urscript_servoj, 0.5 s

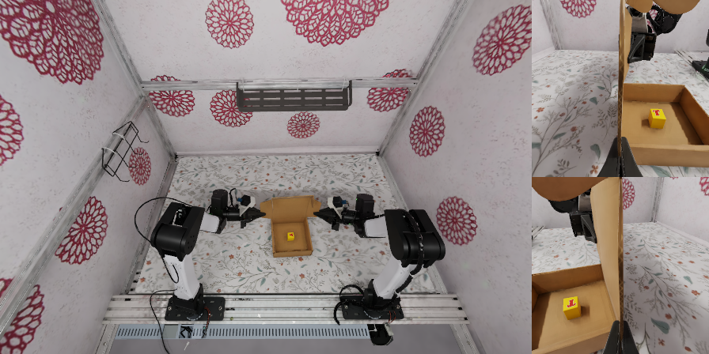R joints -2 102 32 36 -74 -32, 320 -151 103, 26 95 -16, 97 -26 0, 2. L joints -12 110 41 41 71 26, 322 69 101, 7 -99 -16, -100 -7 0, 2. Camera -126 41 891, 63 1 -78, -1 -100 -2
servoj([-0.0278, 1.7823, 0.5575, 0.6335, -1.2913, -0.5513]) # right
rq_move(249) # right
servoj([-0.2069, 1.9263, 0.7140, 0.7230, 1.2360, 0.4615]) # left
rq_move(249) # left

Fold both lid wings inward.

servoj([-0.0261, 1.7822, 0.5575, 0.6324, -1.2921, -0.5481]) # right
rq_move(255) # right
servoj([-0.3478, 1.8262, 0.4061, 1.2225, 0.7359, 0.1331]) # left
rq_move(255) # left
